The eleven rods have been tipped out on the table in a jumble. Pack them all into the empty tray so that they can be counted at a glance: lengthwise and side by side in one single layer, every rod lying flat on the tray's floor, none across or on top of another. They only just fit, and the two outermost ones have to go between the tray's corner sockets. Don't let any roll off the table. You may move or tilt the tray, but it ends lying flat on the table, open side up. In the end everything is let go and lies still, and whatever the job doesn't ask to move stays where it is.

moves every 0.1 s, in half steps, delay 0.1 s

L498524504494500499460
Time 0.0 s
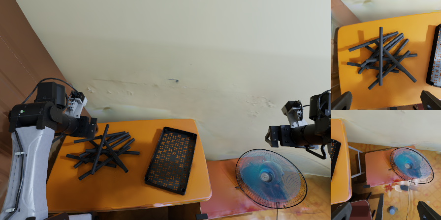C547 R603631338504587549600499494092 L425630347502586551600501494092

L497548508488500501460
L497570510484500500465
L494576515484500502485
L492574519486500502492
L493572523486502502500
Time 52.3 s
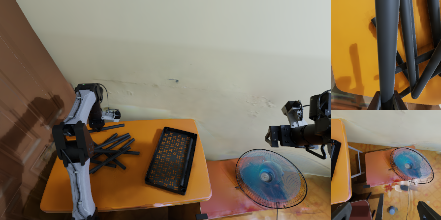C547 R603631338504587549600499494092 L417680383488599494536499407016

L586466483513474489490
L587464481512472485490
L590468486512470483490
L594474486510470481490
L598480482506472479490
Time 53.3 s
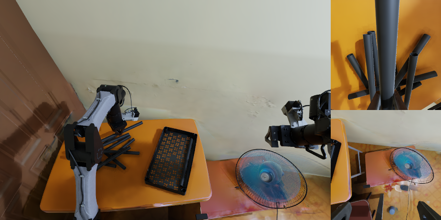C547 R603631338504587549600499494092 L444678377499600492559494419016

L601472477501472474490
L601474479499472474490
L601478477497472474490
L599478477495472473490
L599480475493472473490
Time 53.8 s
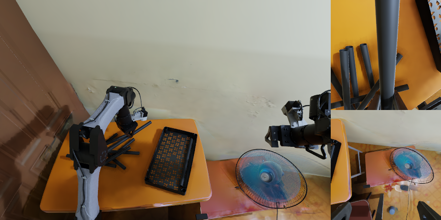C547 R603631338504587549600499494092 L459678373509599490568486428016

L599482475493472473490
L601486475491474473490
L601488475489474475490
L603488477486472476490
L603492479486472478490
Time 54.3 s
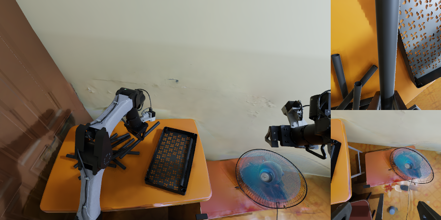C547 R603631338504587549600499494092 L473677368520597485576476439016

L603498481484472480490
L602502483484472480490
L604506487484472480490
L604508487488472479490
L606508489492472477490
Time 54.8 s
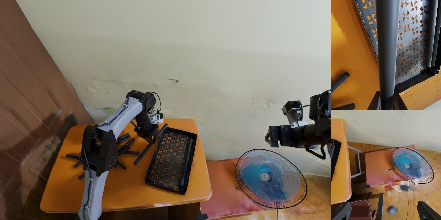C547 R603631338504587549600499494092 L487678363527594480582467453016

L606508487494472477490
L604508483495472475490
L604502483497474474490
L604494485501474472490
L606482487505476472490
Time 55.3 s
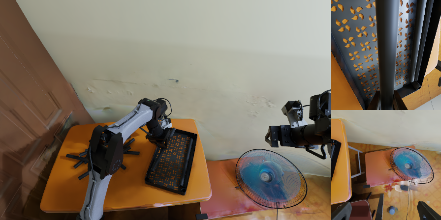C547 R603631338504587549600499494092 L501685360534592480586461467016

L608474488507478473490
L604476489507484475490
L600484489507490477490
L583504491504492478490
L571526492504494482490
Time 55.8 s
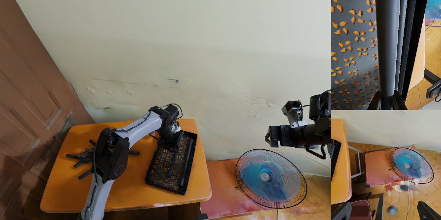C547 R603631338504587549600499494092 L515687357540590485587457474016

L555540494502496484490
L546542499502498484490
L540540500502500486490
L536540500499500488490
L534530498499500488490
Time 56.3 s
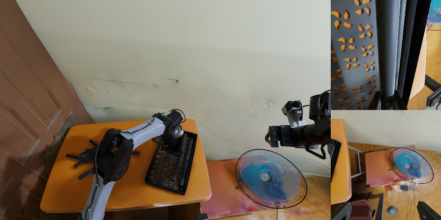C547 R603631338504587549600499494092 L518694356543590487586456476016

L531530495499502490490
L531528493499502490490
L531530493497502490490
L529526491497502490490
L529524491497502490490
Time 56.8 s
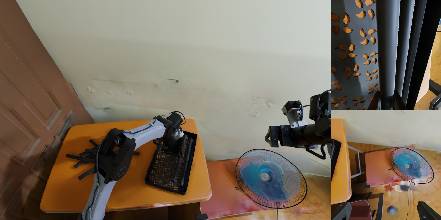C547 R603631338504587549600499494092 L519698357543589488586455476016

L531524489497502490490
L531518491497502490490
L536518488497502490490
L540516486497502492490
L538514484497502492490
